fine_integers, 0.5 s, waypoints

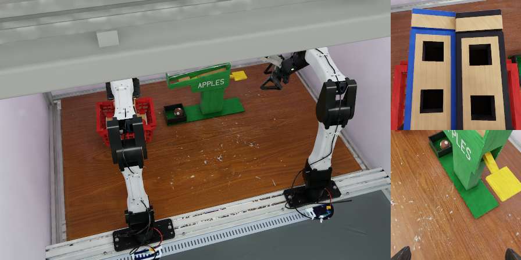R 383 -247 248, 36 59 -73, 86 -52 0, 89. L 451 279 239, 60 -2 -80, -8 -100 -4, 69. Camera -598 311 1164, 65 -19 -74, -27 -96 1
38290,-24733,24788,-22829,-12866,-9101,8945,45116,27933,23873,-29671,1439,-9855,6906

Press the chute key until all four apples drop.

37974,-24651,25496,-22613,-12950,-9407,9017,44365,27690,22498,-30238,1707,-9320,5874
